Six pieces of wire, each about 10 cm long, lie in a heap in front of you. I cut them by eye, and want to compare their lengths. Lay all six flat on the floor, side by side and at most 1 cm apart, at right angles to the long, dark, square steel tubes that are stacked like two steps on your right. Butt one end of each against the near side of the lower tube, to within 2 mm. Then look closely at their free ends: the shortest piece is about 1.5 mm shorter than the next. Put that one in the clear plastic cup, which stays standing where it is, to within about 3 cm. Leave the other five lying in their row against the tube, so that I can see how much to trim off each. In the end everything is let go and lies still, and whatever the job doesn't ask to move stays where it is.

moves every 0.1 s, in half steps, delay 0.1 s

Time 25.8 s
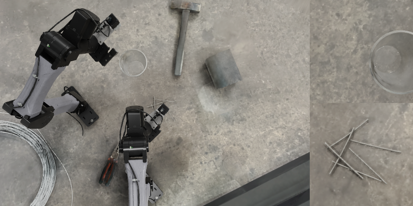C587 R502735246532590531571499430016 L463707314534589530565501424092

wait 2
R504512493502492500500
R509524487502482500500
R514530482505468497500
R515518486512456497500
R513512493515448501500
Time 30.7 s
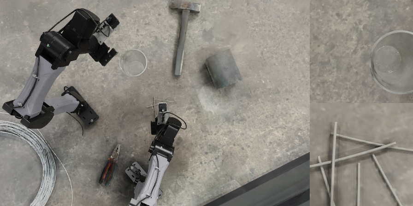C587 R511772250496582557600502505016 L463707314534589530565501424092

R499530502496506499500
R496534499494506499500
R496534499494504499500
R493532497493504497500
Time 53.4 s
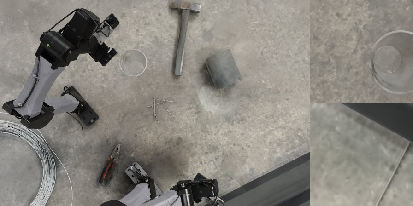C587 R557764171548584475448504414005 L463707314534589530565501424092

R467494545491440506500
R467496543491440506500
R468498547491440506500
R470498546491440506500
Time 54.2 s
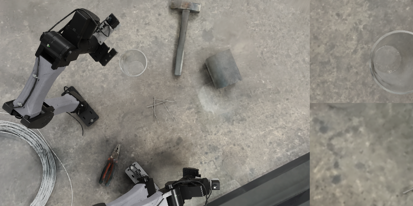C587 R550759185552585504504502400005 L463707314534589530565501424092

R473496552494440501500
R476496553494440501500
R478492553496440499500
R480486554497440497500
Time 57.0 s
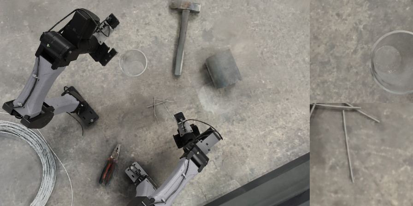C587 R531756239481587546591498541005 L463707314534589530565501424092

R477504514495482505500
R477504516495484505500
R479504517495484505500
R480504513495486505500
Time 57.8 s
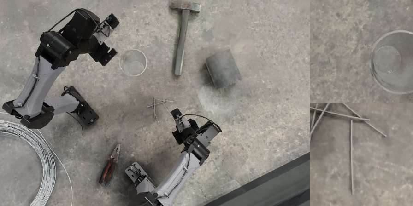C587 R530757243477587544586498551005 L463707314534589530565501424092

R483504498496496507500
R487504499497496505500
R492502500
hold
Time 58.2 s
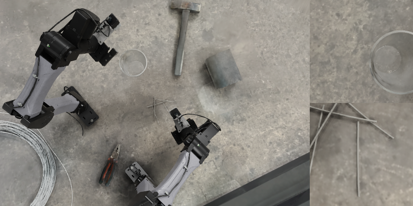C587 R528757243474587542585500552005 L463707314534589530565501424092

hold
hold
hold
R501518514500500500510
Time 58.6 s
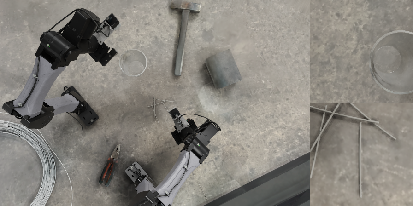C587 R528757243473587542585501552005 L463707314534589530565501424092

R502536526500500500510
R495558538500502500506
R491570547
R494556536503506495500
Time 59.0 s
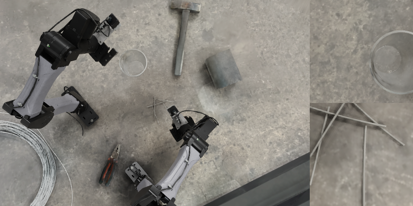C587 R525762246470587539583504555015 L463707314534589530565501424092

R495558532503508495500
R500554533505510495500
R497556531503510495500
R498554527503510495500
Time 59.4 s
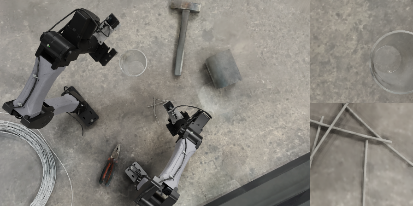C587 R522770250469587539583504556015 L463707314534589530565501424092

R505546521503510493500
R508540517503510493500
R509536512501510494500
R508534506501510494500
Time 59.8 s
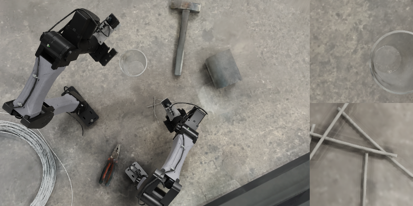C587 R520776253469586540583504556015 L463707314534589530565501424092

R507532503501510494500
R506530499501508494500
R505528497499508494500
R505526495499508494500
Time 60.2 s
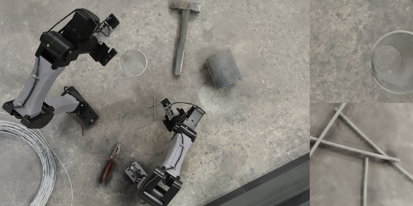C587 R519778254469586541583504555015 L463707314534589530565501424092

R503524493499508494500
R505522495499508494500
R507518496499508494500
R512514499499508494500
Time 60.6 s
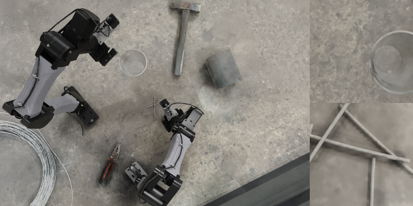C587 R518780253469586541583504555015 L463707314534589530565501424092

R512514497499508494500
R510514498499508494500
R510514498499508494500
R509512496499506494500
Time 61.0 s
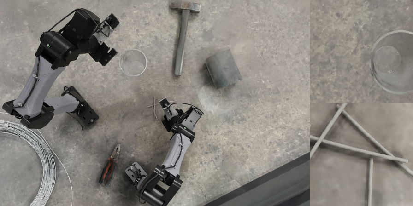C587 R518780253470586541584503554015 L463707314534589530565501424092

R508508498499504496500
R506504501
R504504499
R501504496
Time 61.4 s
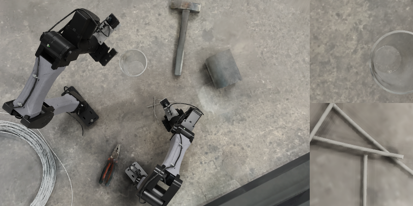C587 R519781253472587542585502553015 L463707314534589530565501424092

R501504496
R501504496
R501504496
R501504496
R501504496
R501504496
R501504496
R501504496498500499485
R501504496498500499485
R501504496
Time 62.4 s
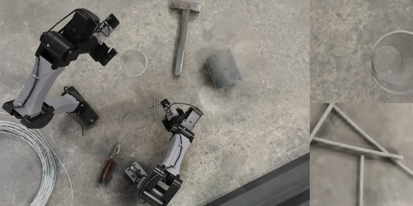C587 R519781254472586542585502553003 L463707314534589530565501424092

R501502496
R501502496
R501502496
R501500496
R501496496
R501482496
R501470496
R501446498
R502424500
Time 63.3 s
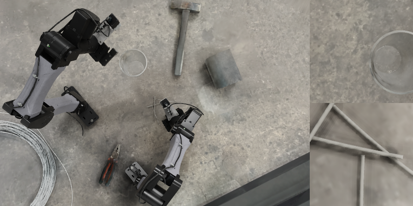C587 R519781253473587541585502552002 L463707314534589530565501424092

R500426502
R498436509507500503498
R494452508507498504498
R492460508505498505498
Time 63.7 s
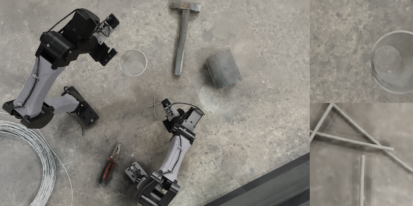C587 R521777252475589539585501552002 L463707314534589530565501424092

R494460510507498504498
R495460512507498504498
R497462513509498502498
R497470513509498502498
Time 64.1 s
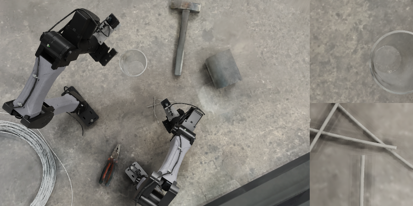C587 R520774252475589539585501552002 L463707314534589530565501424092

R494484508505498505498
R493496504
R495500503
hold
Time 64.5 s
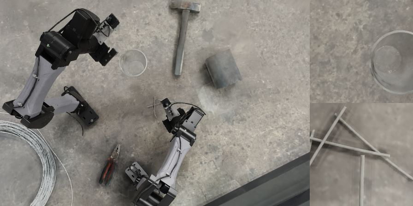C587 R520771253474587541585501552002 L463707314534589530565501424092

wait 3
R502504500
R502504500
R500504500
R500504500
R500504500
R507498486500512500498
R513492470500522500498
R518488457500536498498
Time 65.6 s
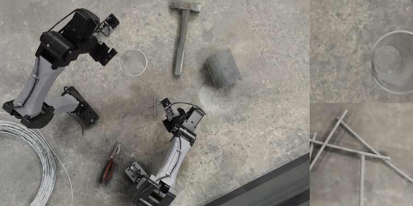C587 R519771253473587541586502552002 L463707314534589530565501424092

R522484447500548498498
R531482447501558496498
R536488450499562494498
R539492450499564494498
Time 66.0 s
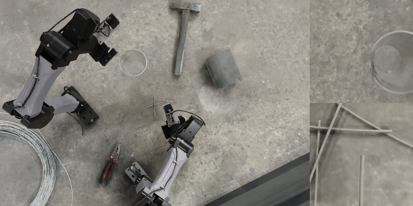C587 R519769246478587545593504538002 L463707314534589530565501424092

R542494451498566492498
R545496448500568492498
R545496448500568492498
R547496448500568492498
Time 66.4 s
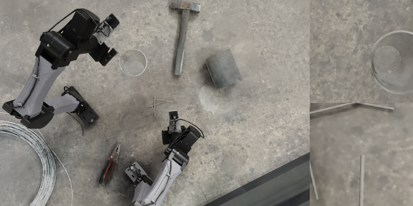C587 R522767238492588548600505507002 L463707314534589530565501424092

R547496448500568490498
R547498446498568490498
R546498444498568490498
R546500444498570492498
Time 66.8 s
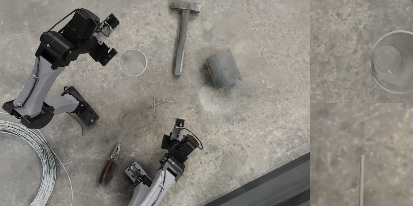C587 R525766231506588547598504479002 L463707314534589530565501424092

R545502438498570492498
R542504435496570493498
R542506433496570493498
R539506431495570495498
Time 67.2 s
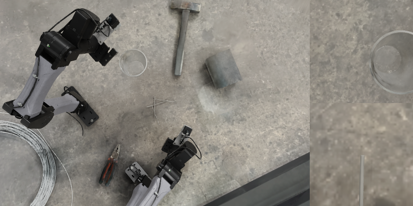C587 R529765224520588544588504452002 L463707314534589530565501424092

R536510426495570495498
R535510424493570496498
R533512422493570496498
R535512422493570496498
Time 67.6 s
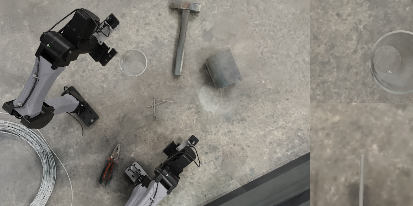C587 R533765217531588536570504429002 L463707314534589530565501424092

R533512422493572496498
R532512420493572496498
R532510420492570494498
R532510418492570494498
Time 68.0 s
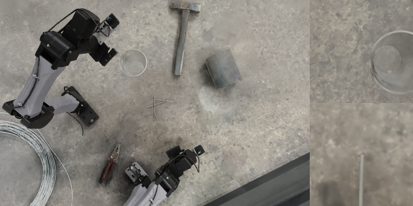C587 R536765209539589524547504412002 L463707314534589530565501424092

R530510419492570494498
R528512419492570494498
R528512417492570494498
R526514418490570494498
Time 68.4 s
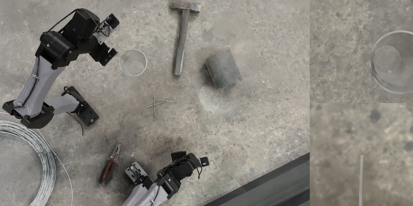C587 R540766202544589512519504402002 L463707314534589530565501424092

R525516416488570495498
R524516418488570495498
R526512418490570494498
R526508420490568494498
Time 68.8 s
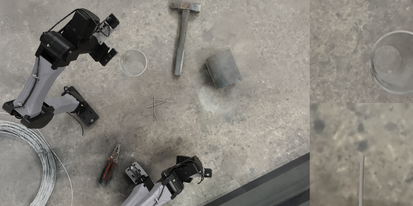C587 R543768193543590498489502401002 L463707314534589530565501424092

R529504421490568492498
R531500425489568490498
R532498427489566488498
R533498424489566488498
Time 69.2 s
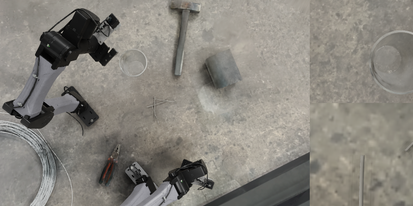C587 R545771185537591484460500408002 L463707314534589530565501424092

R531498425489566488498
R534498426489568488498
R534498428489566486498
R532500429487566487498
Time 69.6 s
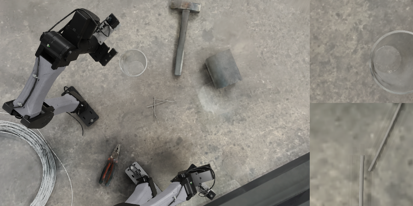C587 R548774177529592473435498424002 L463707314534589530565501424092

R530502427487566489498
R530502429487558489498
R527502434487548489498
R521500442485536489498
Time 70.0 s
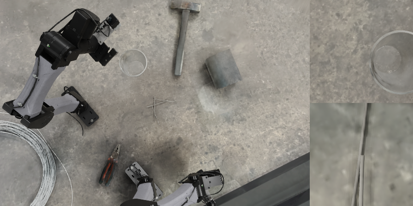C587 R551776170520592466417497445002 L463707314534589530565501424092

R521500450485524489498
R520498454485516489498
R520498454485510489498
R518498457485508489498
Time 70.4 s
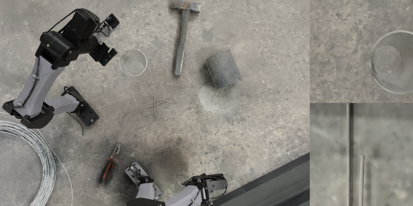C587 R553778167517592464412498453002 L463707314534589530565501424092

R517500457484506492498
R513504458485504495498
R509504461483502498498
R504502464483502498498
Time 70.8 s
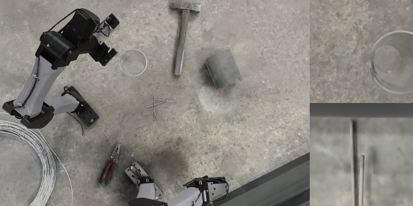C587 R555778164518591464410500456002 L463707314534589530565501424092

R503498470485500497498
R501496471485502497498
R499496469485502497498
R499498471485502497498
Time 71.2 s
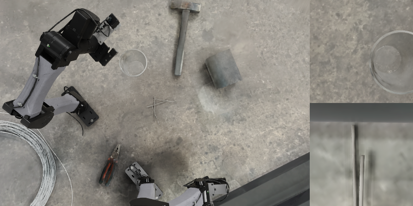C587 R556779164519591464410501455002 L463707314534589530565501424092

R498498474485502497498
R495500481487502499498
R495500487492502500498
R496500493
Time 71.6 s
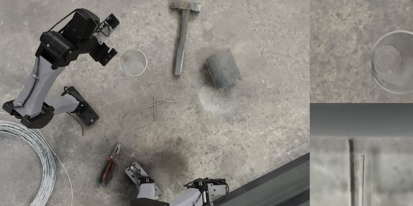C587 R556778161520589459410499456002 L463707314534589530565501424092

R497500497
hold
hold
hold
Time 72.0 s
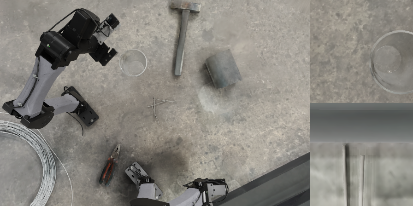C587 R556778160520588457410499456002 L463707314534589530565501424092

hold
R504502499
R510506498500498502498
R513508495
R515508494502496500498
R518502496
R518500498
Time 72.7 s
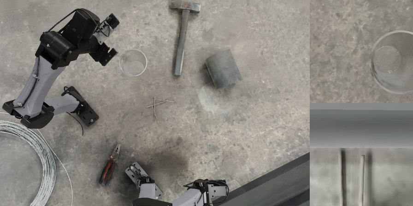C587 R556780159518588457410497456002 L463707314534589530565501424092

R515502501
R513502501
R511502502
R511502504
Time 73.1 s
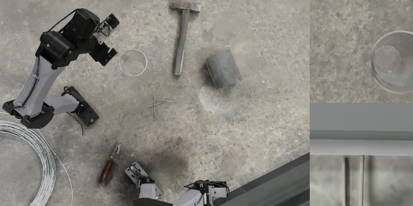C587 R557780158519588457411498455002 L463707314534589530565501424092

R511502504
R511502502
R511502504
R511500502
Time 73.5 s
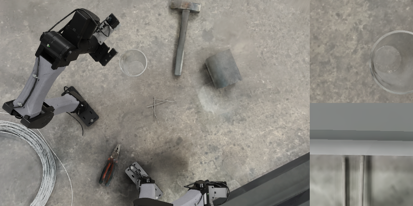C587 R557780158519588457411497455002 L463707314534589530565501424092

R511498502
R509496502
R509496502
R509496502
